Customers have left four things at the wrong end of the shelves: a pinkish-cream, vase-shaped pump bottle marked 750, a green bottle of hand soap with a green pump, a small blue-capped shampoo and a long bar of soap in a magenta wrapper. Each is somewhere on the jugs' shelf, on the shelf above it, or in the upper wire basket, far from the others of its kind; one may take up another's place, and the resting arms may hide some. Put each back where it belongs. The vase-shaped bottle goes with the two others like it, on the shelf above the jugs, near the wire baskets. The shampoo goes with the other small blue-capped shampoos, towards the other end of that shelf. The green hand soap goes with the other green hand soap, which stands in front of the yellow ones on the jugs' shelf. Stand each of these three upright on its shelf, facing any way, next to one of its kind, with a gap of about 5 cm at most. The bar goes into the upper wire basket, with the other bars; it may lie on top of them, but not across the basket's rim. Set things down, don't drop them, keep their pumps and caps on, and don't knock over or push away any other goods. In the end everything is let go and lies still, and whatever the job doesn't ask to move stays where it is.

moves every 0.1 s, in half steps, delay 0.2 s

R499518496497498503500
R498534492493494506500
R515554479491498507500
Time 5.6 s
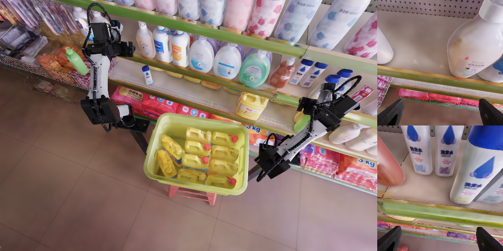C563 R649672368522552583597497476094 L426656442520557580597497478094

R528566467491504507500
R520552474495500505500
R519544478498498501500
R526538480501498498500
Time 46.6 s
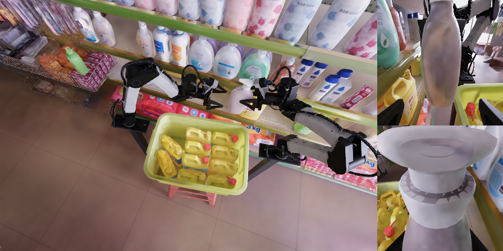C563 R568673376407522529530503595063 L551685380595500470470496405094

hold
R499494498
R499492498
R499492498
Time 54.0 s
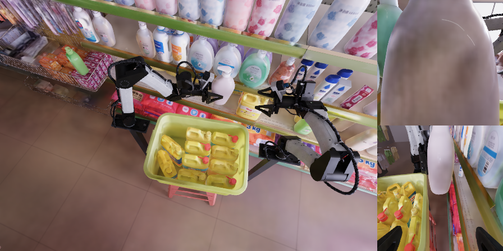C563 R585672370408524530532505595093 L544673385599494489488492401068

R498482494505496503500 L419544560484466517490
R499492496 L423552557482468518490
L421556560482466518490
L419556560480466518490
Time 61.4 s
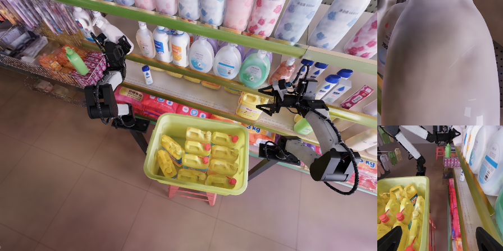C563 R585669370406522528529503596093 L413662466490502599581442509068

L511474545515502523490
L511478545515502531490
L510482541514502535490
L510484535514502542490
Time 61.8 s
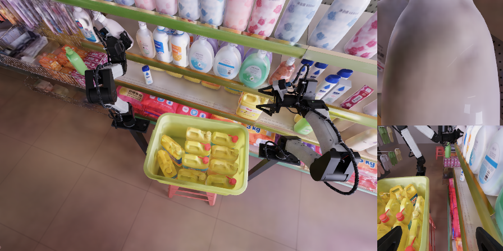C563 R585669370406522528529503596093 L412662475490500599585447509068

L508486529515502546490
L508486523514502548490
L509486518512502551490
L509490510510500551490
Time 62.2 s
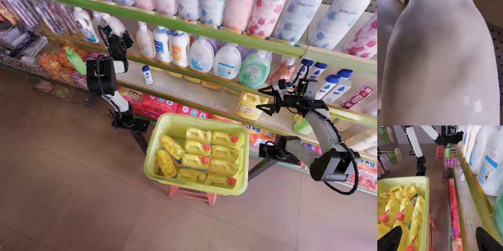C563 R585669370406522528529503596093 L412665481489497599593463509068

L508494506508500550490
L508506500504502545490
L507520496501502539490
L507528494501502533490
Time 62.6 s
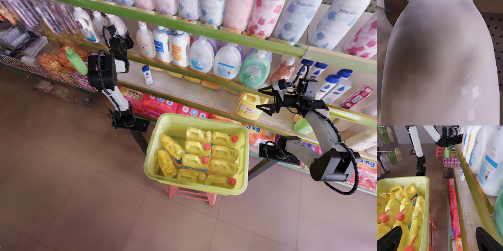C563 R585669370406522528529503596093 L412666484489493599598483509068

L509536493499502527490
L510544491495504520490
L511548487494504514490
L510548485492506509490
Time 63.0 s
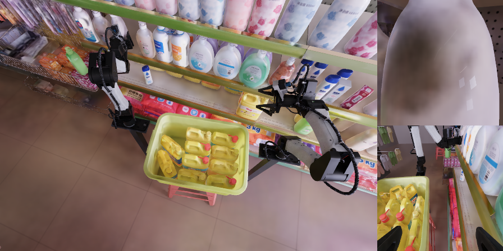C563 R585669370406522528529503596093 L411667485489490599599495511068

L510548485491506507490
L510548485491506505490
L512544484491506505490
L512540484491506505490
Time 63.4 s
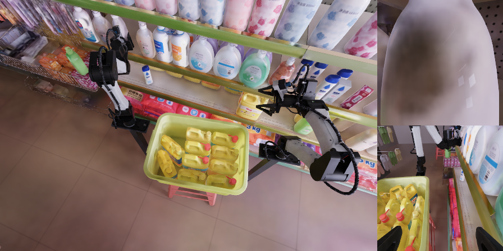C563 R585669370406522528529503596093 L411669485489490599599498511068

L512534490492506502490
L512528499492506502490
L512528499492508502490
L512526497494506502490
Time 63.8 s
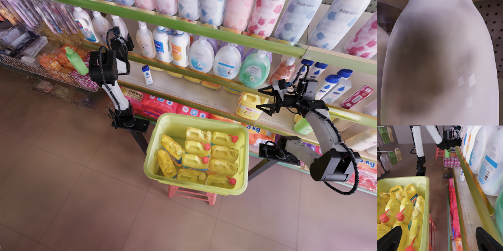C563 R585669370406522528529503596093 L411670485489491599599498511068

L512520497494508502490
L511518495497506503490
L513518494497508503490
L511518495497506503490
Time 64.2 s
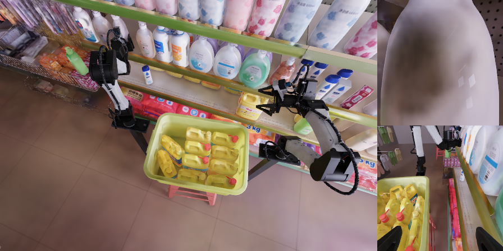C563 R585669370406522528529503596093 L411671486489492599599498511068

L511518495496506501490
L509518493496504501490
L507518494
L505516495
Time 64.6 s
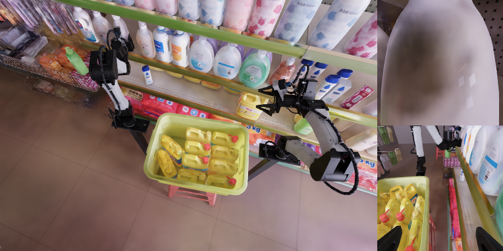C563 R585669370406522528529503596093 L412671486491491599600499509068

L503516495
L501516498
L501516498
L502516499494500500490
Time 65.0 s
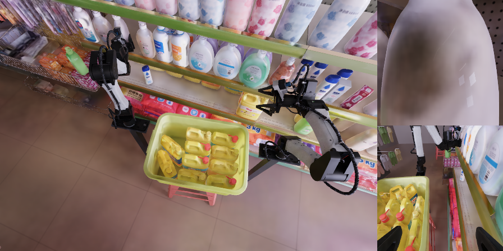C563 R585669370406522528529503596093 L412671485491490599600499508068

L500516500494500500490
L500516500494500500490
L500522500494500500490
L500526500494500500490
L500526500494500500490
